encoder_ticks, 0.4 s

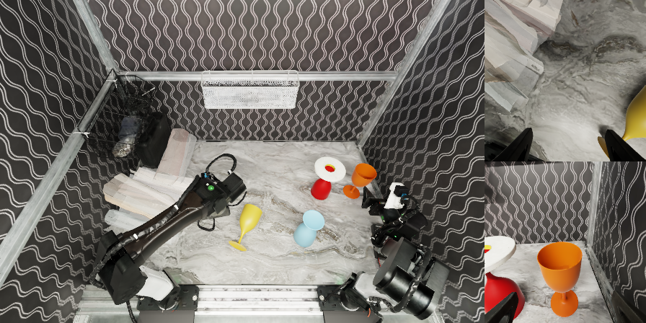R joints -41 76 18 52 -38 -2, 325 -452 181, 99 -5 -9, -5 -100 -3, 95. L joints -45 83 75 -75 -26 -57, 243 175 190, 38 25 -89, 28 -95 -15, 70. Camera -120 56 908, 63 0 -78, 0 -100 0
1578,2911,2253,2639,1610,2025,95,1540,2992,2898,1197,1748,1401,70

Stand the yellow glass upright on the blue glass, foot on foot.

1576,2906,2251,2629,1596,2015,96,1528,3140,3039,1203,1910,1618,70
